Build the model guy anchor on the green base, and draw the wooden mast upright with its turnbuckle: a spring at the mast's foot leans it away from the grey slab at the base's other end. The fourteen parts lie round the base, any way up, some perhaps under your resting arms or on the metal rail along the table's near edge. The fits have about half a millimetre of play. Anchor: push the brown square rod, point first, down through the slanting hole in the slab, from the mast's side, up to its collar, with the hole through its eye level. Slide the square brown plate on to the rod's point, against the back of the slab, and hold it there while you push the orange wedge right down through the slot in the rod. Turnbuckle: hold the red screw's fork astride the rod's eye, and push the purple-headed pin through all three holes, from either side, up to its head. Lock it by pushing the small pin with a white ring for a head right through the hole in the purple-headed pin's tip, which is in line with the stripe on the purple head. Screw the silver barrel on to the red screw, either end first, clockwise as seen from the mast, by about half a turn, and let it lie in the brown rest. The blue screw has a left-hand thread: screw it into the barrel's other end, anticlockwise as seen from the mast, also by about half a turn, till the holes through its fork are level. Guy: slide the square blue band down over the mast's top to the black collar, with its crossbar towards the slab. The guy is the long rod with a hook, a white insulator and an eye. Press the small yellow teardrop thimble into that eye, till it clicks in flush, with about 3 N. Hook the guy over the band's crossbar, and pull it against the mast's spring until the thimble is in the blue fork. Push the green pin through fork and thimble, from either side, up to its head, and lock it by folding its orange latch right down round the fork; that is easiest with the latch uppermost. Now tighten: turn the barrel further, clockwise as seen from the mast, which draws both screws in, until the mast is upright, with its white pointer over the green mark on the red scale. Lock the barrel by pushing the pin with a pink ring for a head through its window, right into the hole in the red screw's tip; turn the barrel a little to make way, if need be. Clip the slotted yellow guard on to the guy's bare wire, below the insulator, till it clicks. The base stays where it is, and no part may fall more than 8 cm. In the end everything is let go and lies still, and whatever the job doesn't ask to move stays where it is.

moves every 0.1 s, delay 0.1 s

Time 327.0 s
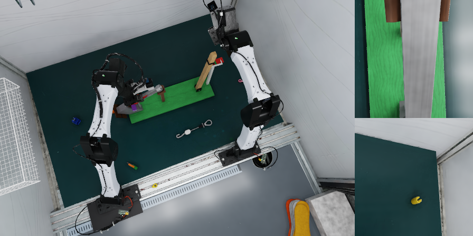C576 R543708403501569573587464533050 L457739334544590505531490405028

R527535503486498491500 L501502499
R532537504485498490500 L501502499
R526532503487499492500 L501502499
R525536500486498492500 L501502499
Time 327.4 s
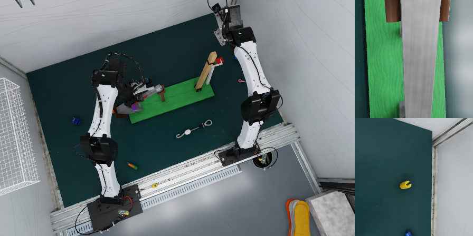C576 R551716405507576565584460537050 L457739334544590505531490405028

R525538497485497492500 L501502499
R529540497484497491500 L501502499
R525534498486498493500 L501502499
R524535495485497493500 L501502499
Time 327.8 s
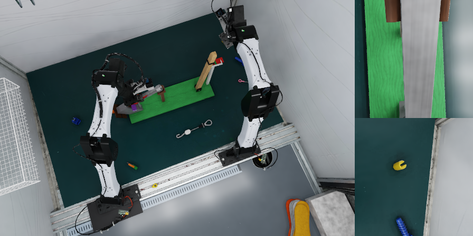C576 R559725405512582556580458543050 L457739334544589505531490405028

R524537493484496492500 L501502499
R528540491482496492500 L501502499
R531545489480496491500 L501502499
R532547486479495490500 L501502499
